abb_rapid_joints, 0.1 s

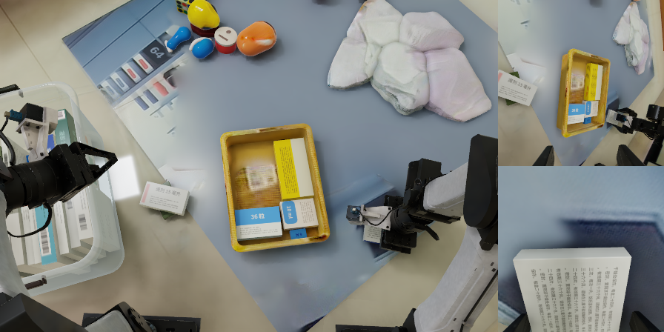R joints -12 127 41 -2 0 -93, 253 -280 27, 1 0 -100, 99 -16 1, 74. L joints 38 81 60 -63 46 13, 270 287 339, 50 -51 -70, 20 -72 67, 48. Camera 50 40 971, 34 1 -94, 4 -100 1
T_ROB_R: MoveAbsJ [-12.4,127.4,40.8,-2.5,-0.1,-93.4], vmax, fine, tool0;
T_ROB_R: g_MoveTo 74.1;
T_ROB_L: MoveAbsJ [38.3,81.0,59.9,-63.2,45.5,12.6], vmax, fine, tool0;
T_ROB_L: g_MoveTo 47.7;

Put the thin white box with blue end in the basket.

T_ROB_R: MoveAbsJ [-12.6,129.1,40.9,-1.5,-0.2,-93.6], vmax, fine, tool0;
T_ROB_R: g_MoveTo 68.8;
T_ROB_L: g_MoveTo 47.5;
